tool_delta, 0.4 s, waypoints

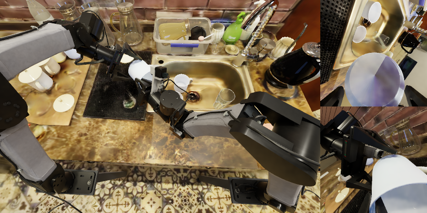R -89 411 305, -64 -3 77, 67 47 57, 8. L -114 412 366, 81 59 -1, 54 -72 43, 92. Camera 734, -2 90 43, 100 2 0

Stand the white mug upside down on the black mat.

R500500500500500500492 L501501525500500500500
